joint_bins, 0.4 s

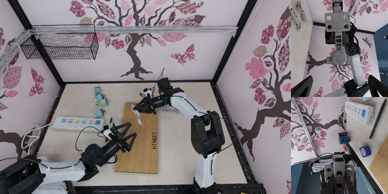R joints 19 112 91 -40 -74 36, 348 -9 220, -20 95 -24, -5 -25 -97, 16. L joints -55 76 16 68 -7 -99, 228 12 223, 66 -74 15, 3 22 98, 94. Camera -118 -52 883, 63 0 -77, -2 -100 -1

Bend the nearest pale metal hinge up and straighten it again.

128 130 128 127 128 127 0 124 145 157 110 114 121 255
